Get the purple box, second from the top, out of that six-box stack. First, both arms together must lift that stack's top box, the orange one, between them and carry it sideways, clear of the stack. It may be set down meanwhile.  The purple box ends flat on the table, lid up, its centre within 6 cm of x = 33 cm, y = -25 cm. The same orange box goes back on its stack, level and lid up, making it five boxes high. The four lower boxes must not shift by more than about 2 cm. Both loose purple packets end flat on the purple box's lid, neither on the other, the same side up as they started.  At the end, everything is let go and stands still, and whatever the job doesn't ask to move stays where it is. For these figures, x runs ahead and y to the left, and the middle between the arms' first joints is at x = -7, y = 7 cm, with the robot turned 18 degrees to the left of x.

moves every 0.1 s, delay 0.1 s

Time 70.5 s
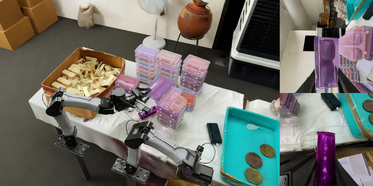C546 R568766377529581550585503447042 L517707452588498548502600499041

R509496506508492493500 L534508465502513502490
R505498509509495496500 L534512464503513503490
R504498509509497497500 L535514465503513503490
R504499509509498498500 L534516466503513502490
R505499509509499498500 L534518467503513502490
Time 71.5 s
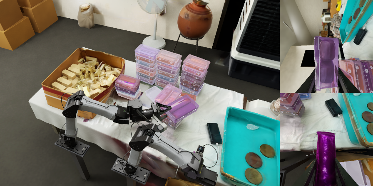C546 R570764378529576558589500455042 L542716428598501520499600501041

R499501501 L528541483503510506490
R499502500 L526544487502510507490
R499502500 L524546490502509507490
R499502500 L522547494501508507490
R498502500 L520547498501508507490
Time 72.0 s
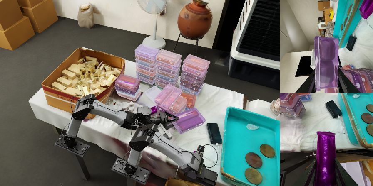C546 R571764378530575559589500455042 L552731423599508509492600502041

R498502500 L518548501501507508490
R499502500 L517549506501506508490
R499502500 L515550510500505508490
R498502500 L513551512500505508490
R499502500 L511552512500504507490
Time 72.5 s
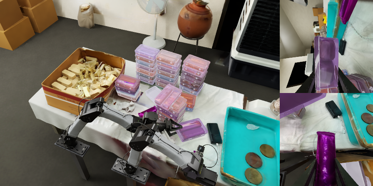C546 R571764378530575559589500455042 L558748422598518502482598503041

R499502500 L510551512499504507490
R499502500 L508552512499504508490
R498502500 L506551513499504507490
L504538511499503505490
L502535510499502505490
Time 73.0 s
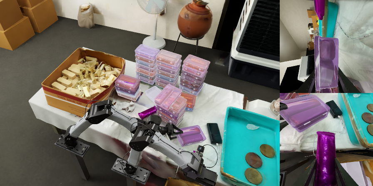C546 R570764379529575559589501455042 L561766425597526498474597502041

L502531508499502504490
L502531508499502503490
L501529508499502503490
L500529509499501504490
L499526508499501503490
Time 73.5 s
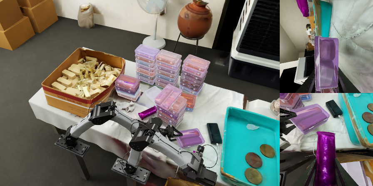C546 R570764378529576559589501455042 L561773426596528497472596502041

L499525507
L499524506
L498526506500501503490
L498527507500500503490
L497527507500500504490
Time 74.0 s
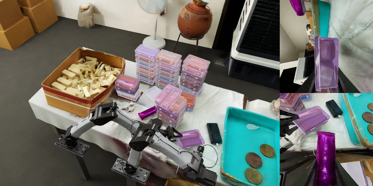C546 R570764378529576559589501455042 L562776426596527496473596501041

L497528507500500504490
L497525507500500504540
L497523507500500504540
L496523507500500505530
L496523507500500505509
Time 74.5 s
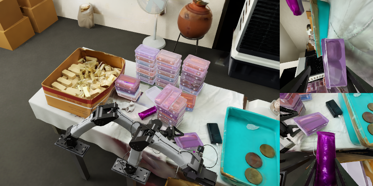C546 R570764378529576559589501455042 L562777426596526496474596501082

L496523507500500505500
L496522506500500504500
L497518504500501504500
L497511501
L498505499
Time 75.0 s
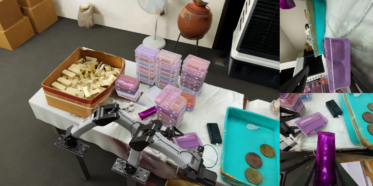C546 R570764378529576559589501455042 L562782428596529496471596501088

L498504499
L498504499
L498503499
L498503499
L498503500
L498502500
L498503500
L499502500
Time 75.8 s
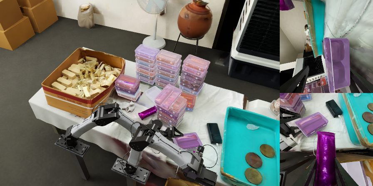C546 R570765378529576559589501455042 L561783428595530495470595502088

hold
hold
hold
L501501500500499503500
L502502500500499506500
L506498500501499510500
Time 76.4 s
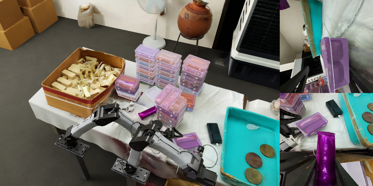C546 R570765378529576559589501455042 L561785428594533495467595501088

L511490500501499512500
L510491500501499514500
L508492500502499514500
L507492500502499512500
L508492501502499509500
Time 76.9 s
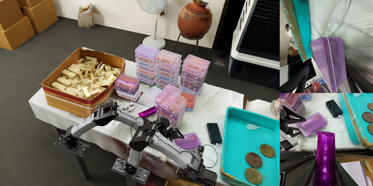C546 R570765378529576559589501455042 L560788428581558495442581502088

L502491501502499505500
L493491501502499503500
L483490502
L472490502
L469477502503496497500
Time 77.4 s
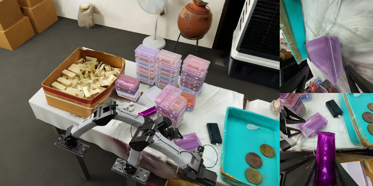C546 R570765378529576559589501455042 L557789428575566495434575502088

L472465504504493493500
L472447507505489489500
L473430508505486484500
L475426506505486482500
L476432505504486483500
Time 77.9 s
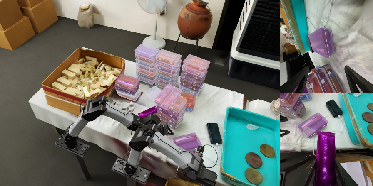C546 R570765378529576559589501455042 L543779431580560505440580501088

L474445507503486485500
L473453510502485486500
L475452513503485485500
L477448516503484483500
L477436517504484480500
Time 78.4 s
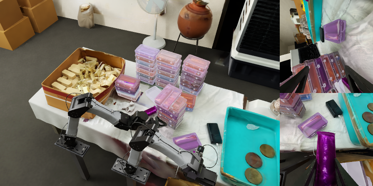C546 R570765378529576559589501455042 L533761434588544520456590498088

L475427516505483479500
L473426516505483478500
L471429517505482478500
L475448524504482481500
L479464528504483485500
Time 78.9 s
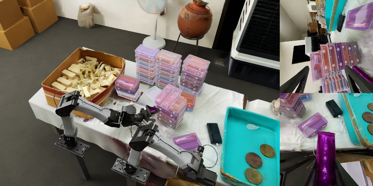C546 R570765378529576559589501455042 L525737440591517538483598498088

L485480523502487490500
L492488522502489493500
L497490523501491494500
L500494523501492495500
L503500520501493497500
